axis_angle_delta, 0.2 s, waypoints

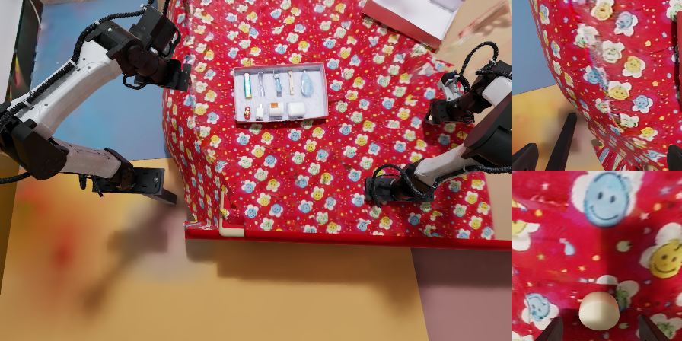R 231 -539 22, 12 4 -99, 9 -100 -3, 58. L 242 254 184, 24 -10 -97, -15 -99 6, 93. Camera -161 10 917, 22 1 -98, 4 -100 -1

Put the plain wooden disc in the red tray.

right position: 0.3 0.1 -0.8; rotation: 0.44 0.79 -0.42 1.2; gripper: 5.8
left position: 0.1 0.0 0.0; rotation: 0.27 -0.70 -0.66 0.3; gripper: 9.4
